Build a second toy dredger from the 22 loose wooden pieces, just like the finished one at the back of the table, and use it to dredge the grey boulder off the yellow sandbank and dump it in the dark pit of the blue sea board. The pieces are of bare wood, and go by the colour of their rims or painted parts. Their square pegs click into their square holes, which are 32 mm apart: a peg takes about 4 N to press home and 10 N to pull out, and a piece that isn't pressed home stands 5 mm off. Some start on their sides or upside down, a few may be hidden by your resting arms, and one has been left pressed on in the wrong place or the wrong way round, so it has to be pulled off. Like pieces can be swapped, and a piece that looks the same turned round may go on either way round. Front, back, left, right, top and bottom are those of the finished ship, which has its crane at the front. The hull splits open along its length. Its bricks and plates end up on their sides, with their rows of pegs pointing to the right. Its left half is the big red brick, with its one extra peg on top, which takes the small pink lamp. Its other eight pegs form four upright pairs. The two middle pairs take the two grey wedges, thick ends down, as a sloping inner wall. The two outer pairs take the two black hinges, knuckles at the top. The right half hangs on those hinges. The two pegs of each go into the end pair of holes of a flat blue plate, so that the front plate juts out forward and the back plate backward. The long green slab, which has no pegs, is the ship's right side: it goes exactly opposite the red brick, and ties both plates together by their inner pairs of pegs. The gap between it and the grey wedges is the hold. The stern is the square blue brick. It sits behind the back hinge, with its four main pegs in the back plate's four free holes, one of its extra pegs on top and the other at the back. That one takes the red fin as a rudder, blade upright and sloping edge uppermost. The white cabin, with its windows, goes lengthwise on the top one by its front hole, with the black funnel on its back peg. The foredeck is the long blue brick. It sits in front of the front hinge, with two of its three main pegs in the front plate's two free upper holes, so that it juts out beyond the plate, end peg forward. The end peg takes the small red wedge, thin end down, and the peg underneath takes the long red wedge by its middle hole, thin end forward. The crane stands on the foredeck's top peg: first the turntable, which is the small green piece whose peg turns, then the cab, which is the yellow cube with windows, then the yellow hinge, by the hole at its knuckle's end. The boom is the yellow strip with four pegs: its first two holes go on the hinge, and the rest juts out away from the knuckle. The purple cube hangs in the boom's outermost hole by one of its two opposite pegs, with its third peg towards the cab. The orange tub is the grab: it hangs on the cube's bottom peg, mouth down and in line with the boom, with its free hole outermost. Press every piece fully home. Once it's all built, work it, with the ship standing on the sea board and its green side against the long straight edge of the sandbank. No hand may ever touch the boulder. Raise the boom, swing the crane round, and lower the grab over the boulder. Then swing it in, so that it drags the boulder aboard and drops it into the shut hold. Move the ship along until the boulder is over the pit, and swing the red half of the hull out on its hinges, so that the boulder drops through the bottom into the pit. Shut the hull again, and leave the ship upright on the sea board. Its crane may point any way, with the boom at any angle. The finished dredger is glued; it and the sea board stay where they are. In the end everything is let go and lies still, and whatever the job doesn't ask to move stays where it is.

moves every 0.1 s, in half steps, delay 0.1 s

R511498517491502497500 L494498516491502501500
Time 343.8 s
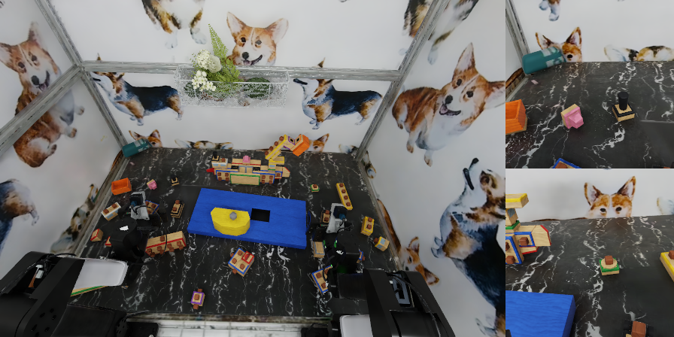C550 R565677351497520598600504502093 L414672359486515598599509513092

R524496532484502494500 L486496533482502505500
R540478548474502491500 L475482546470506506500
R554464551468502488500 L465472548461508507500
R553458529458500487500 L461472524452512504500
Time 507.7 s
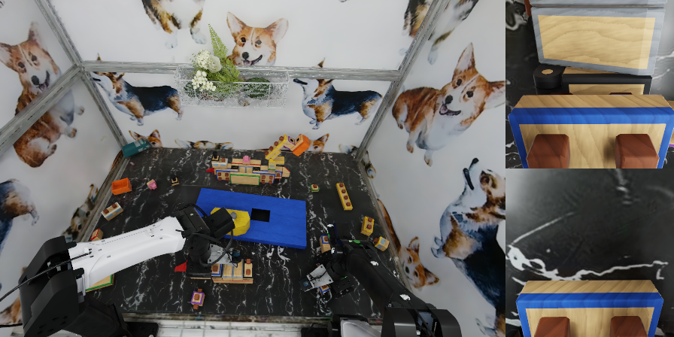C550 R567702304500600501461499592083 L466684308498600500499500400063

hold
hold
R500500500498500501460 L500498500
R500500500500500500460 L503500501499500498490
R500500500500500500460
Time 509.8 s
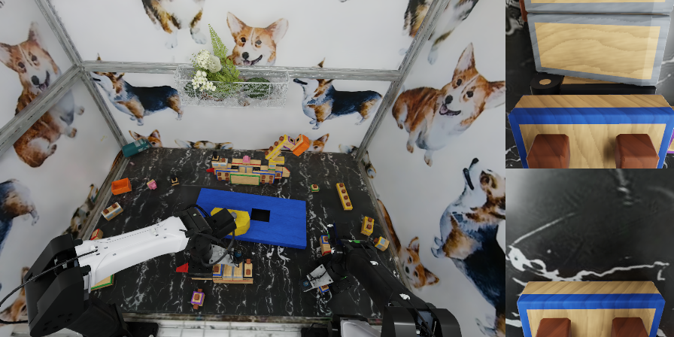C550 R567702303500600501461499592063 L467685308498600498499498400063

L471538486493502514490
L467536484492502517490
L465538480492502520490
L459542479490502521490
L454546478490502524490
L451550478488502525490
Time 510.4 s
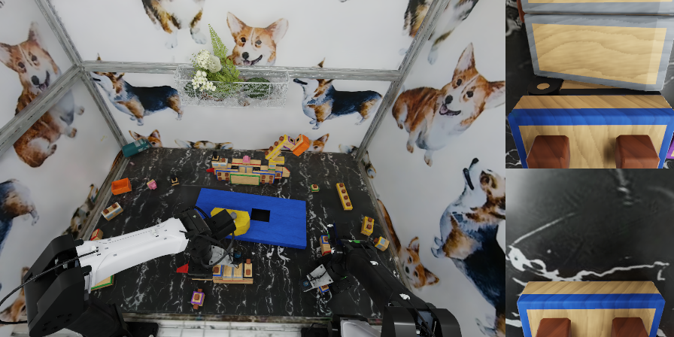C550 R567702303500600501461499592063 L467687308498600499499499400063

L449552474486502529490
L449552474486502529490
L449552471486502529490
L450552473486502529490
L450552473486502529490
L449552474486502529490
L449552474486502529490
L449552474486502529490
L449552474485502527490
R500472500 L477526487493500514490
R500442500 L503498501502500499490
R502414528500512500490 L503498501502500499523
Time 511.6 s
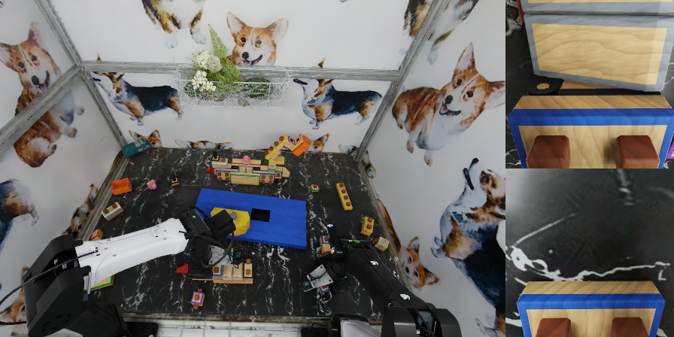C550 R567701303500600500461500592063 L466687308498600499499499400063

R504400555503522501490 L499500503500500500523
R508418586498538501490 L498468501501500502520
R511444601494550502490 L498434501
R513472602492554503490 L483408526503498501500
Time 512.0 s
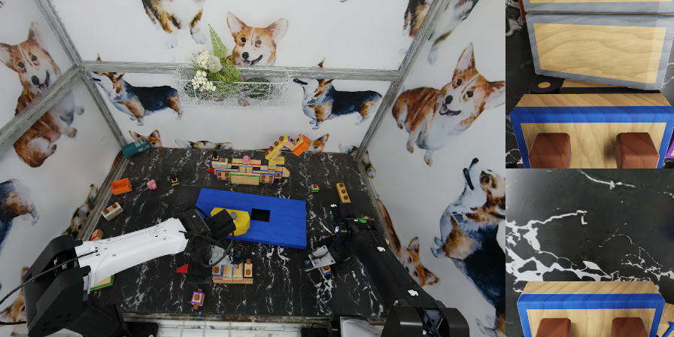C550 R567687315500600503470497595063 L467685308498600499499499400085

R516484598497554502490 L462400547504498502500
R512498564501542502490 L422426574506496506500
R508508540501530502490 L394448593508496509500
R505506518501518502490 L371472599509498513500
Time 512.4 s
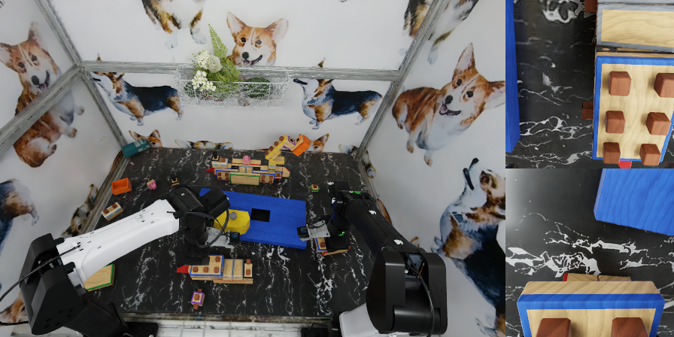C550 R568687329500600500492500600063 L463673318501600502503502400085

R504502517503512501490 L365482603512502514500
R504494517506508501490 L357492596513504515466
R504492517506506501490 L351500591511506517466
R503492515506504501490 L346508580508506519483
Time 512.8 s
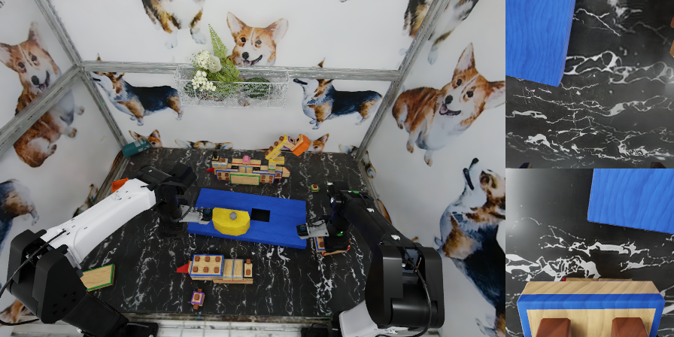C550 R569688329500600498497502600063 L441671333496600505511505401060

R505492514506504501490 L341516571506506520500
R502494513 L337526555502508521500
R501494509 L333532543500508522500
R499496506 L330540523495506521500
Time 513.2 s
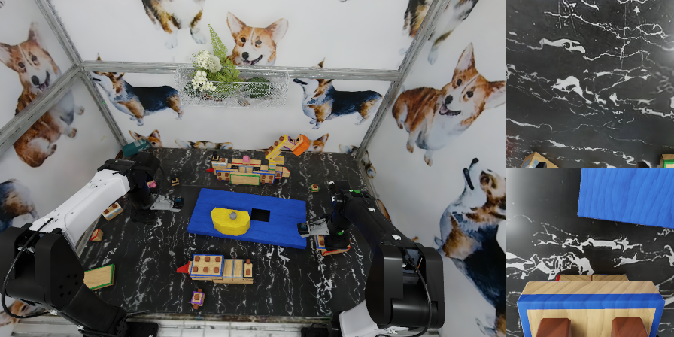C550 R569687330500600500498500600063 L415673344489599507514509401051

L330548509490506521500
L333552492489506519500
L334552479486506519500
L351546468487506516500
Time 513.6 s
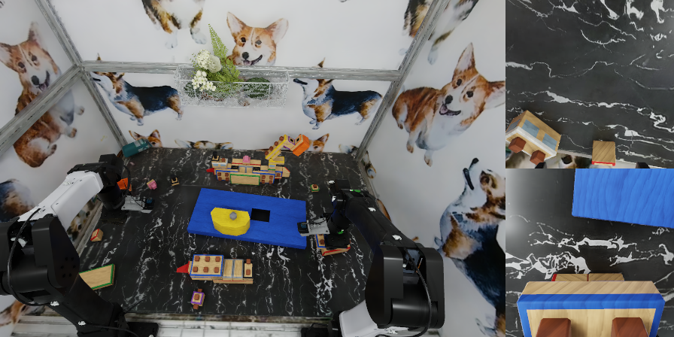C550 R569687331499600501499499600063 L388680345481598503517506402051

L366542465486506515500
L401534468488508511500
L428526472488508508500
L461518481492508506500
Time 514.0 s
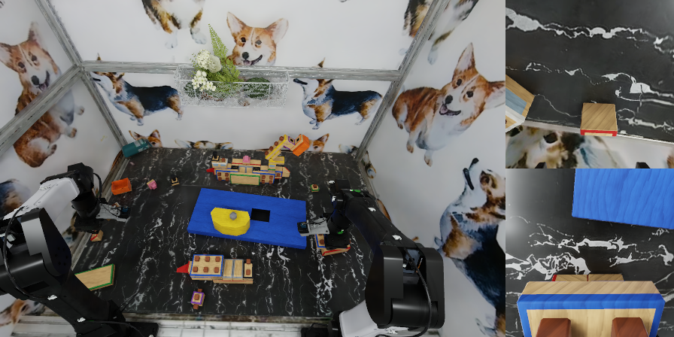C550 R569687331499600501499499600063 L367685340476597498519503402051

L481512486493506504500
L492510491492504503500
L493508490492502503500
L495508489494502502500
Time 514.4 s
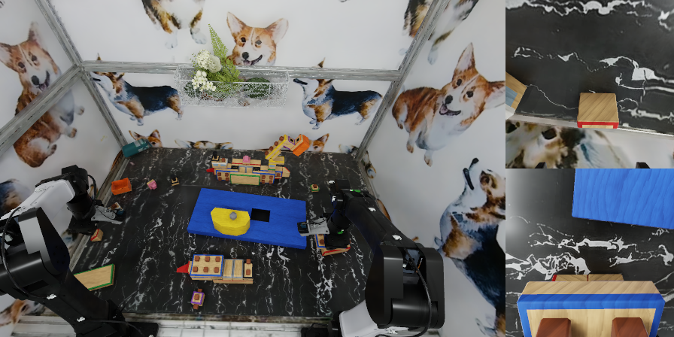C550 R569687331499600501499499600063 L364686339475597498516502401051

L494506492495502503500
L496506491
L497504492
L498504494
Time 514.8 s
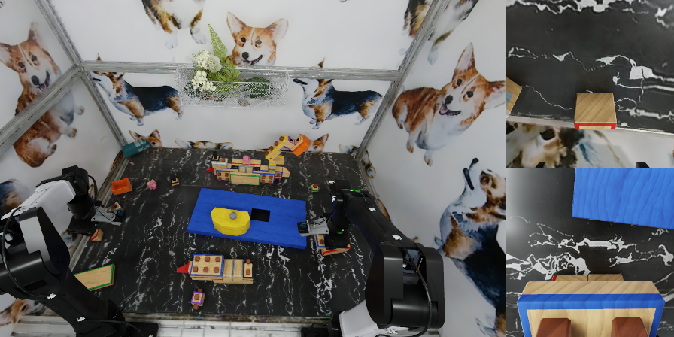C550 R569687331499600501499499600063 L364687339475597497515501401051

hold
hold
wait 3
R502506499 L496520501
R503512498 L490536500500498500500
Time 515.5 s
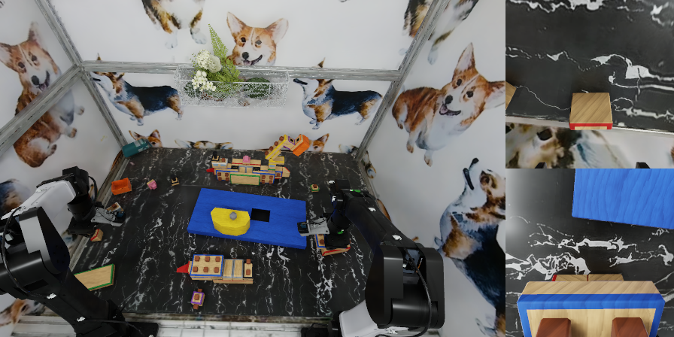C550 R569687331499600501499499600063 L364687338474597496515500401051

R502512499 L490534500
R501516497 L491532504
R500520493 L491524508
R499524491 L493524507
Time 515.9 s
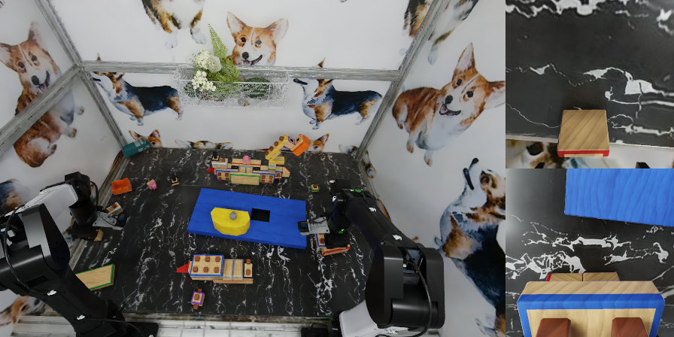C550 R569687332499600502499498600063 L363693337475597494516499401051

R499526488 L493524507
R499522488 L493518507
R499520491 L494514506
R499518491 L494514506
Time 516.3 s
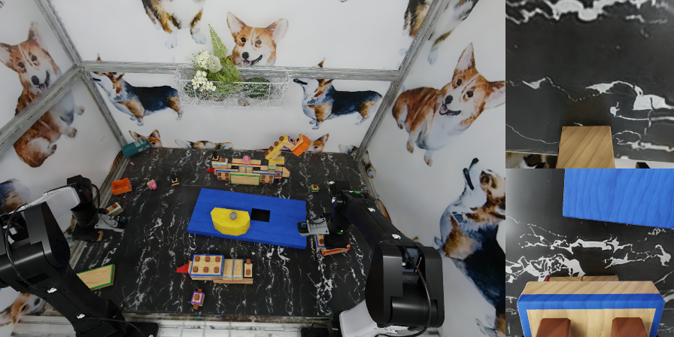C550 R569689332499600502499498600063 L362697337474597495516499401051

R499520488 L496516505
R498520487 L496518505
R498518487 L498512504
R499516488 L498504504
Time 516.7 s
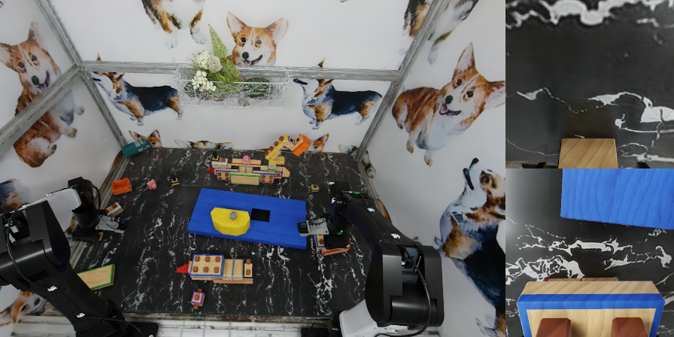C550 R570689332499600502499497600063 L361699337474596495516499401051

R499514488
R499514488
R499514488
R498512489
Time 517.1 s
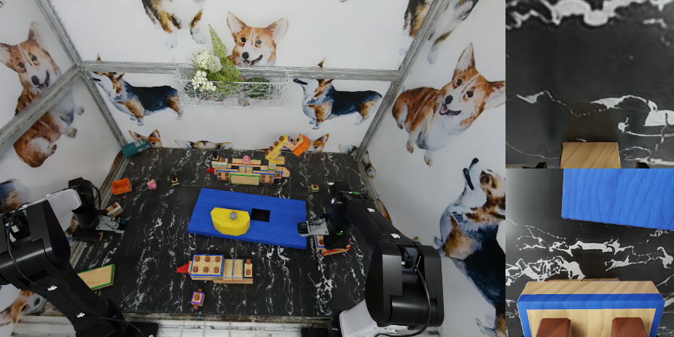C550 R569690331499600502499498600063 L361700338474596495516500401051

R498508494
hold
hold
hold
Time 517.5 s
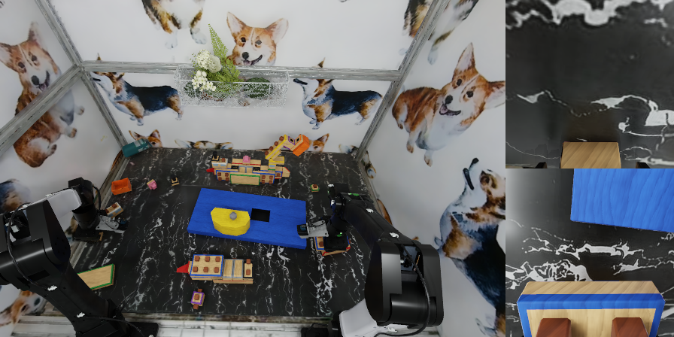C550 R569691330499600501499499600063 L361700338474596495516500401051

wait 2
L500500500500500500460
R500502500501498497490 L500500500500500500460
L500500500500500500468
L500500500500500500470
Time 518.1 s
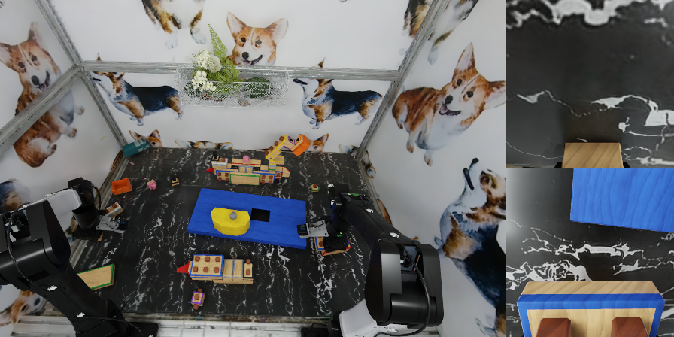C550 R569691330499600501499499600063 L361700338474596495516500401031

L500500500500500500470
L500500500500500500470
R503508498496500498490
R501514494493500500490
R501516494493500500490
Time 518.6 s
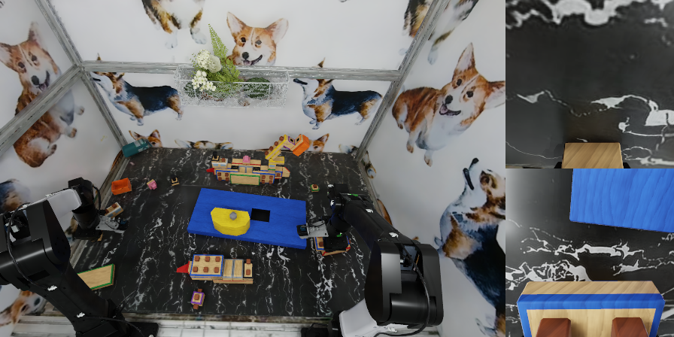C550 R570692330499600500499500600063 L361700338474596495516500401031

R501514494493500500490
R499518488493500500490
R499526484494500502490
R496532476489500502490
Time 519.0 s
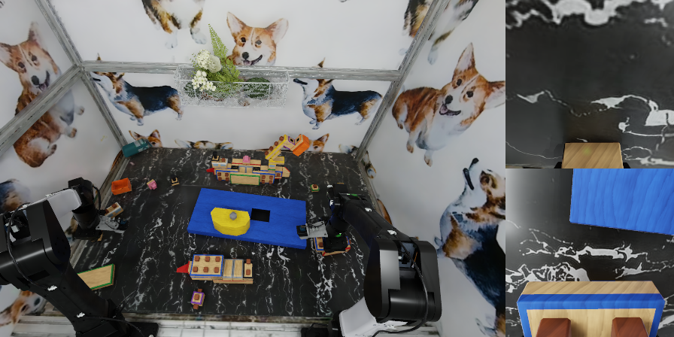C550 R570693330500600499499500600063 L361700338474596495516500401031

R493536468486500505490
R493536464482500505490
R492536460480500506490
R490540456478500507490
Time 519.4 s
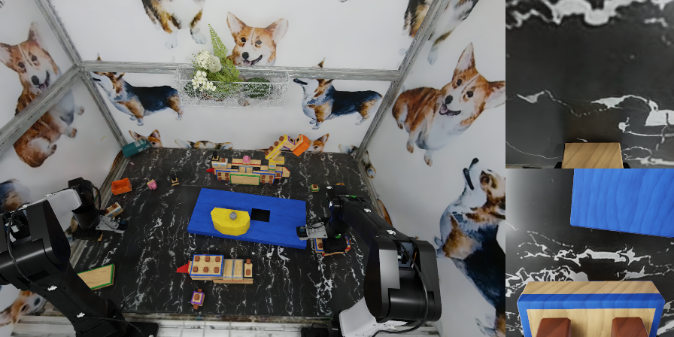C550 R570694330500600500499500600063 L361700338474596495516500401031

R489542452476500507490
R487546446474500508490
R486548444472500509490
R486548444472500509490
R486548444472500509490
R486548444472500509490
R487548446472500509490
R487546446472500509490
R487546446472500509490
R487548446472500509490
R486548444472500509490
R484554436468502510490
R480560427463502513490
R481558429463502513490
R481554433466502514490
R481554433466502514490
R481554433467502512490
R481554433467500512490
R481554433467500512490
R481554433467502512490
R481554433467502512490
R491520472487500506490 L504468502
R502488511506500498490 L506436506
R496462508503506501490 L538416528509500506490
R492434506504512502490 L568404548518500512490
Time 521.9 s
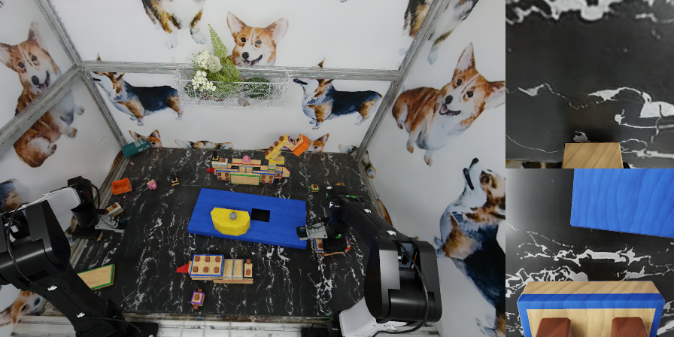C550 R570694330500600500499500600063 L361697338474596494516499401031

R460414512507548510490 L606408554526500514490
R429404524514584517490 L621416558530498516490
R401408518513612527490 L626422550535494513490
R391418513509630535490 L627428542538490510490
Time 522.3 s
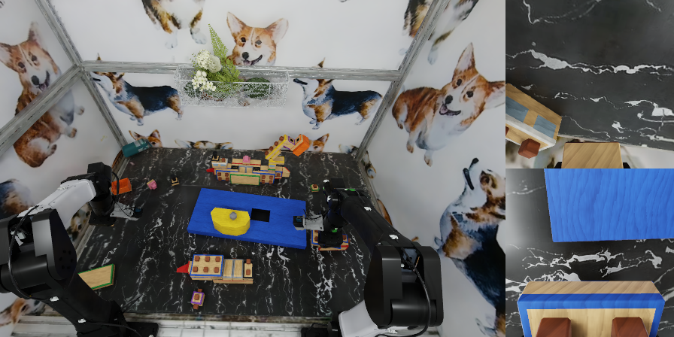C550 R563685332497600503520497598063 L378685347468595507510511401031

R391424506502640542490 L633430529542488505490
R388426506495644547490 L636432519546488503490
R387424501490644550490 L641432509548488496490
R385420498485644553490 L645432504550488493490
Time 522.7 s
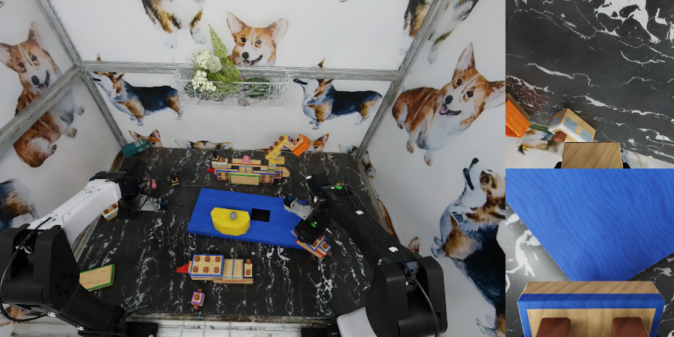C550 R546678331486599508572505569063 L401677352466591524507528404031

R385416491478642556490 L647430493555488485490
R385414486471640558490 L649430484555488478490
R386412481464636558490 L646430469556486469490
R387410475457634558490 L646426462556488462490
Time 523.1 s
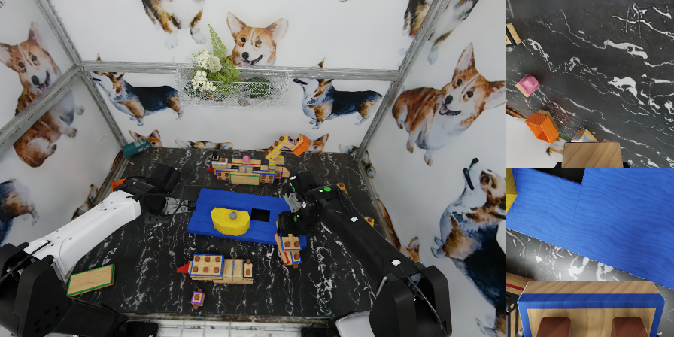C550 R529671328472596509596527509063 L427669348472585544507547412031

R397410473455620555490 L640428447554488454490
R407412473455610552490 L637426439549488448490
R427422482464586543490 L627428424543490439490
R442430489474566537490 L623428414539490433490
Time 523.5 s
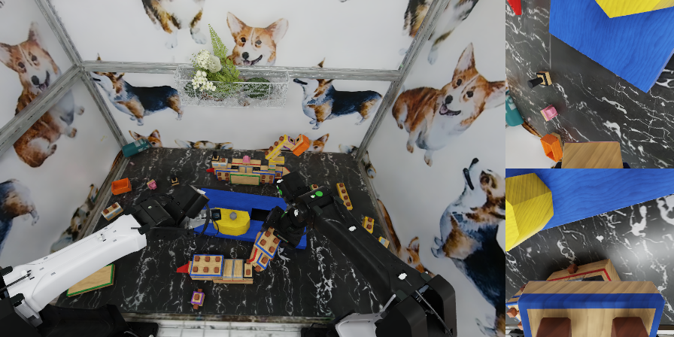C550 R515663321460591506578538450063 L452661337489578562514563423031

R461440502487544528490 L613432400532492425490
R471448510500526522490 L608430391528494421490
R478452515507514517490 L594436381518494416490
R480452516511506517490 L585440373510496411490
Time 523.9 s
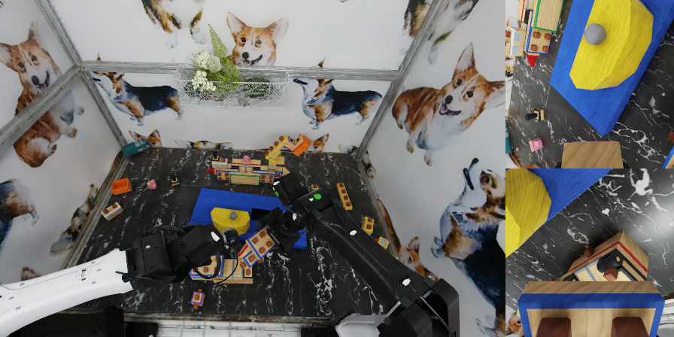C550 R511661319456589505562534429063 L471655318515570570528565429031

R481454515513502515490 L569458381501496415490
R481454515515500514490 L556474390495496421490
R485458513513500513490 L545482434494492437490
R490474509508500509490 L539484469493490450490
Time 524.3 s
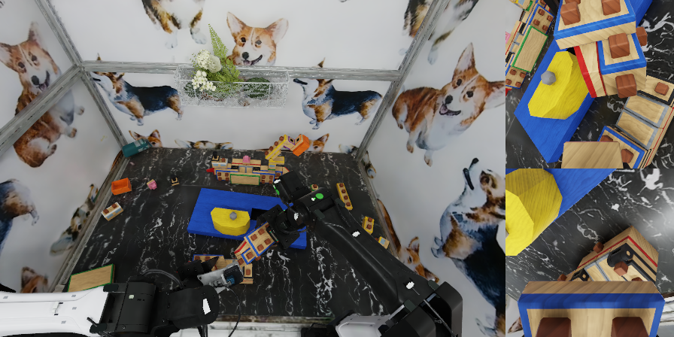C550 R510657320452588508559539429063 L482654296541561567542553426031

R493490504503500505490 L528476495496488462490
L521472503500490471490
L514474503502492477490
R500504500 L511476505502492482490
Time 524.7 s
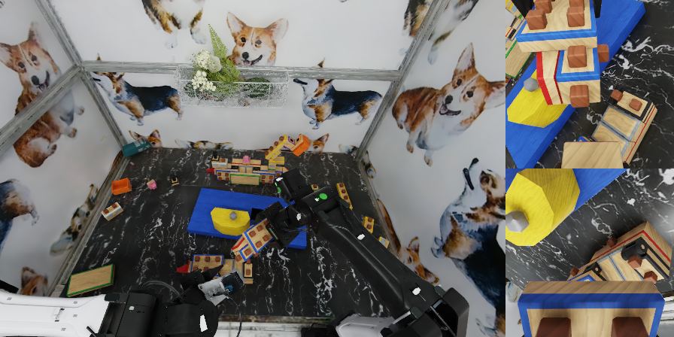C550 R509655321449585511557543430063 L485654294547558567550545426031

R502504499 L508478504502494484490
R502504499 L508480504503494486490
R502504499 L507482503502496489490
R502504499 L504486502502498492490
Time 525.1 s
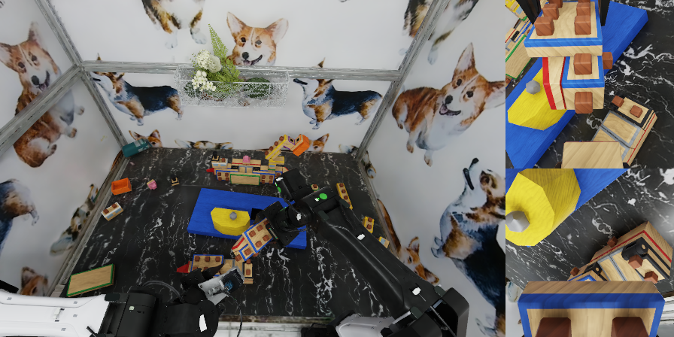C550 R509655321449585511557543430063 L486653294547556568553543427031

R502504499 L503490501
R502504499 L502494499
R502504499 L499496498
R502504499
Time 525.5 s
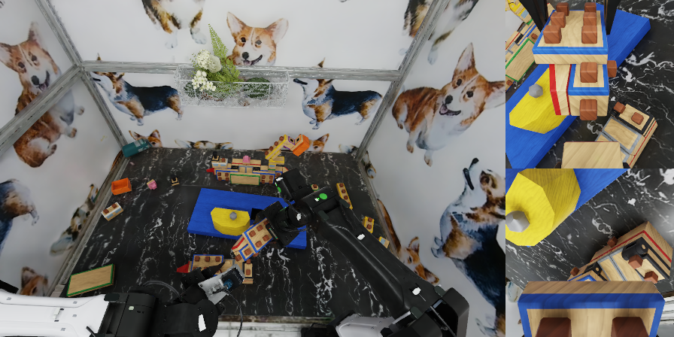C550 R509655321449585511557543430063 L487652295548554569555542428031

R502504499
R502504499
R502504499
R502504499
R502504499
R502504499
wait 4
L502504506
L504508509501504502490
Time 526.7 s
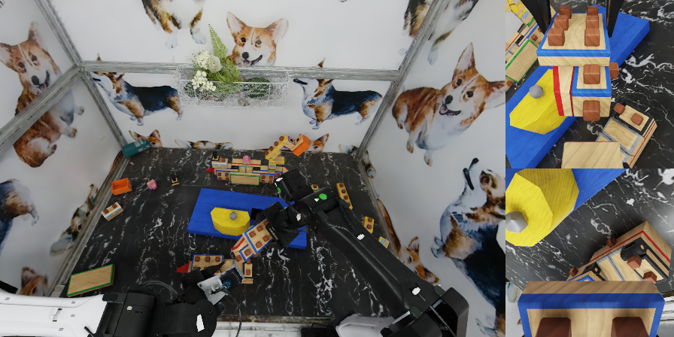C550 R509655321449586510558542430063 L487651294549554569555542428031

L510510515
L517510518
L520504518
L522504514
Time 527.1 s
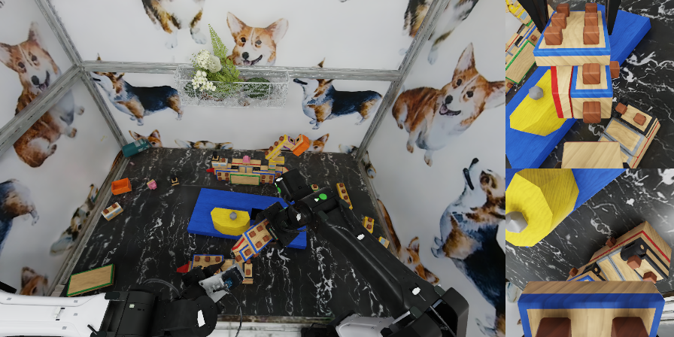C550 R509655321449586510558542430063 L487652296549554568554543428031

L521510513
L522512514
L519510514
L517508510
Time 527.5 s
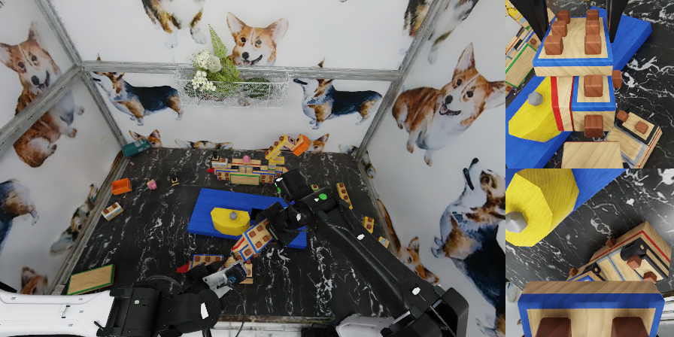C550 R509655321449586510558542430063 L489653298549554568554543427031

L516508509
L512508507
L512508507
L509506506
